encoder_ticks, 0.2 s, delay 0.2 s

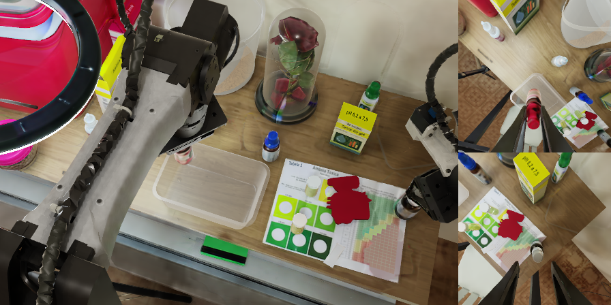R joints 17 73 50 -42 -1 -1, 279 -222 110, 39 13 -91, 31 -95 -1, 48. L joints -30 120 114 -74 -11 -48, 400 116 151, 25 8 -97, 33 -94 1, 22. Camera 40 107 777, 45 -8 -89, -17 -99 0
2244,2881,2614,1567,2040,2042,48,1704,3409,3341,1209,1922,1499,22

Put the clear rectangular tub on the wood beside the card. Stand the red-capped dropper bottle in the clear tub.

2241,2879,2612,1574,2045,2049,48,1702,3409,3336,1216,1923,1499,11
